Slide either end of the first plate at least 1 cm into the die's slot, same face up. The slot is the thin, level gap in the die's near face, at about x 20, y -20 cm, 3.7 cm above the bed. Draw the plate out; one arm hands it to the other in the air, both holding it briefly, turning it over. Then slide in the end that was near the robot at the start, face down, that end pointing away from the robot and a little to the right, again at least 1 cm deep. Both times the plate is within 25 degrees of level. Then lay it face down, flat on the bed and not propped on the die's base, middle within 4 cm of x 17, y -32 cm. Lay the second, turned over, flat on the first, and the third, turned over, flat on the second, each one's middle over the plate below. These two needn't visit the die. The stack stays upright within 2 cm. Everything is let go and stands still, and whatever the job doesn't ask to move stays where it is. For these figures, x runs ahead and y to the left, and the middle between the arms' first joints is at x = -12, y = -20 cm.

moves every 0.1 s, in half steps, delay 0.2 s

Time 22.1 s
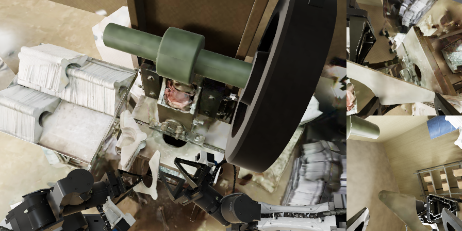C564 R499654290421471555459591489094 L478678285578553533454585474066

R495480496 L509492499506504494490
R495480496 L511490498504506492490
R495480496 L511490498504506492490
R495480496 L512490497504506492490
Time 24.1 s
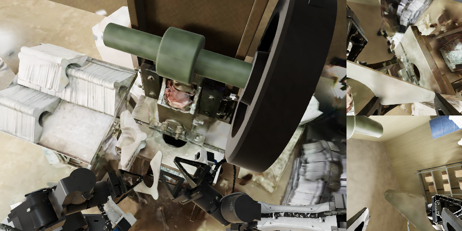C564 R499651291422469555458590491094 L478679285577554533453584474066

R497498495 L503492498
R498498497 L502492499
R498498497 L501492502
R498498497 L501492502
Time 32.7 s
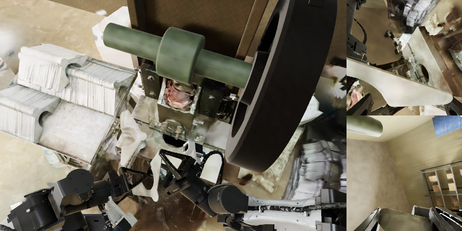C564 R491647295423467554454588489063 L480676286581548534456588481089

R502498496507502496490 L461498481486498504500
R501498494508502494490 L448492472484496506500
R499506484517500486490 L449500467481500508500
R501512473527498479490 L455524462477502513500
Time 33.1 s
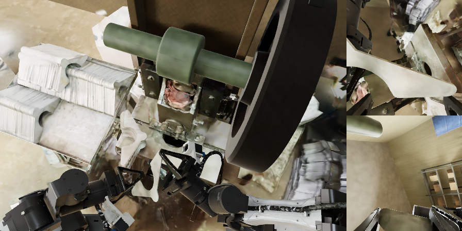C564 R491647295423467554453588488063 L478672286582544537459590484089

R499534448548492460490 L467552472466496521493
R501556430567488443490 L474562476457490522493
R498578425585486429490 L473572489436472526486
R495592428596486424490 L469586504419452533486
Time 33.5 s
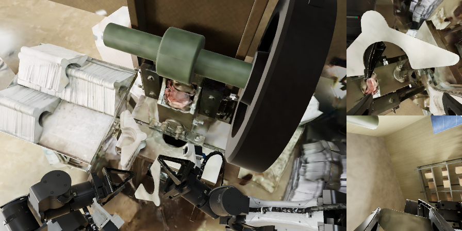C564 R491651289416470546465593496063 L473668285581544539460590484082

R492608448603488421490 L462598511407434538486
R489620462607488419490 L453602510405422542486
R491624480610486419490 L442600507410410546486
R494626494611484421490 L434596506416402547486
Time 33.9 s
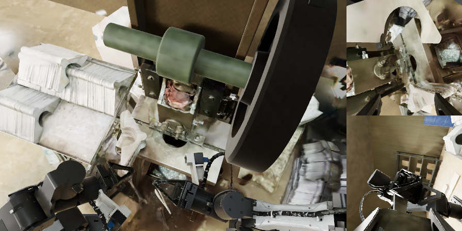C564 R490662281406484530493596527063 L473673288569561538457578454064

R499634503611478421490 L431592512427402549486
R502640503609470422490 L429586519437404550486
R510636501608458425490 L435578532448416545486
R514630496607448430490 L441570542456426539486
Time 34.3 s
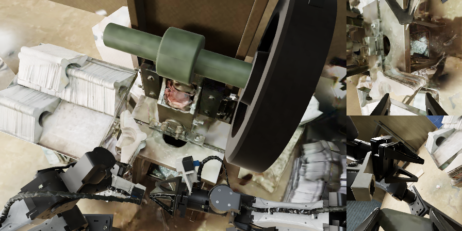C564 R489682281403513519523567570063 L469685295538586534473546415039

R520624491604436435490 L449556532465444531486
R521618488600426440490 L458542516472458523486
R527608497589424450490 L466526496480472516489
R530602502579424456490 L470518484482480512495
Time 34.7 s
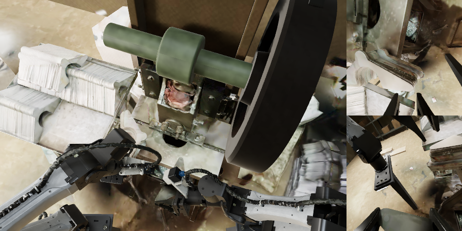C564 R492700281408538508521530593063 L466693304517594530491531405020

R522574522559442470490 L469516475481484511500
R512548535543460481490 L468516473481484511500
R501522538530476492490 L467518472481486511500
R498508533522486497490 L468520471481486511500
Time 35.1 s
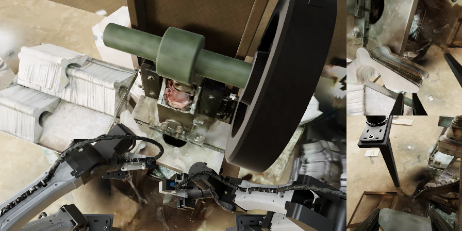C564 R496715284418557497498501600063 L466693306515594530495531405013

R498504516519488499490 L470520470481486511500
R500504507514488500490 L470520470481486511500
R499502503514488500490 L470520470481486511500
R499502503512490499490 L469520468479486512500
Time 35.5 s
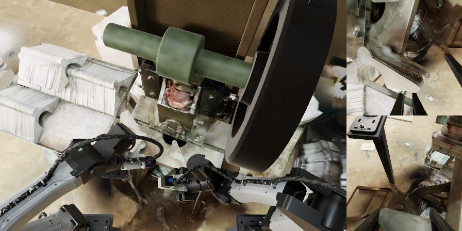C564 R495717288420559498494495600063 L466693307515594530495531405013

R499500503512490499490 L469520468479486512500
R499500503512490499490 L470520470482488512500
R499500503512490499490 L470518470482490512500
R499500503513490501490 L470518470482490512500
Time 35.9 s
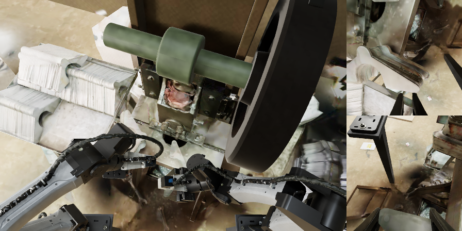C564 R495717288420560498494495600063 L466693306515594530497530405013

R499500503513490501490 L470518470482492512500
R499500503513490501490 L470518470482492512500
R499500503513490501490 L470518470482492512500
R499500503513490501490 L470518470482492512500
R499500503513490501490 L470518470482492512500
R499500503510492501490 L472516473483492511500
R499500503508494502490 L477512477487494509500
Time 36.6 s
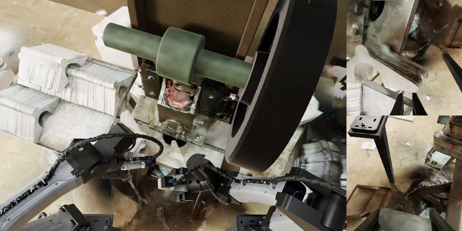C564 R496717288420560498492494600063 L465694306513595529498529404013

R499498503506496501490 L485508481490496507500
L487506485493498504500
L490506485493500504500
L491506487493500504500
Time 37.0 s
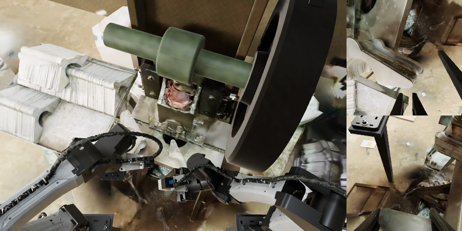C564 R496717289420560497490491599063 L463695304510596525500525403013

L491506487493500504500
L491506487493500504500
L491506487493500504500
L492504488495500503500
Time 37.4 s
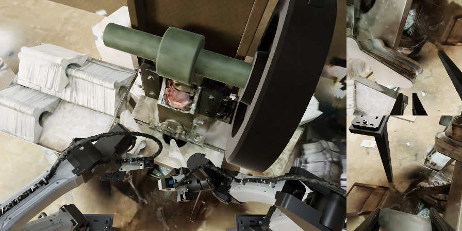C564 R496717289420560497490491599063 L463695304510596525500525403013

L493504490
L494502492
L496502493
L496502493
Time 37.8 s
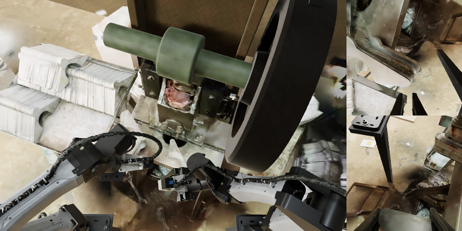C564 R496717289420559497489490599063 L462695304509597524500524403013

L497502495
L497502495
L497502495
L498502497
L498502497
L498502497
L498502497
L498502497
L498502497
L498502497
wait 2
R495500511500502500490
R492498520500504500490
R490498528500506500490
R493502529500506500490
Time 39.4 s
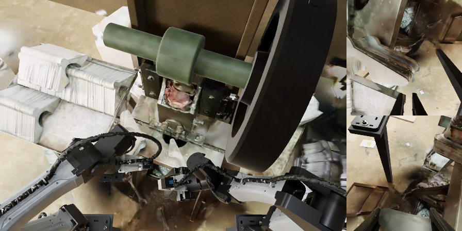C564 R495717290419559498490490599063 L462696303509597523499523403013

R498506516
R502508506
R500504500
R500504500
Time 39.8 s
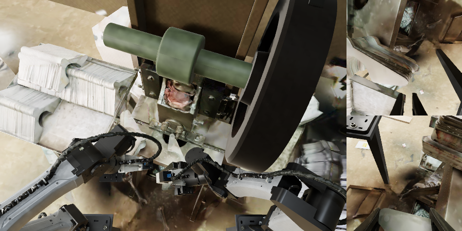C564 R494716294419559500493489599063 L462696303509597523499523403013

hold
R502504499
R502504499
R502504499
R502504499
R502504499
R502504499
R502504499
R502504499
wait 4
R503502505500502500490
R505502511500504500490
R507502517500506500490
R506502520500506500490
R505502521500506500490
R502502521500506500490
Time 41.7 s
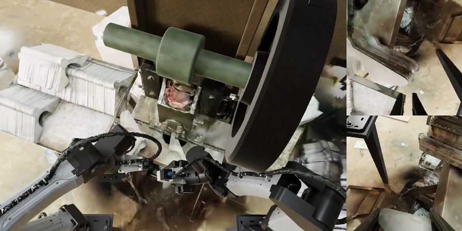C564 R495717296419559502495490599063 L462696303509597523499523403013

R497500514
R497500507
hold
hold
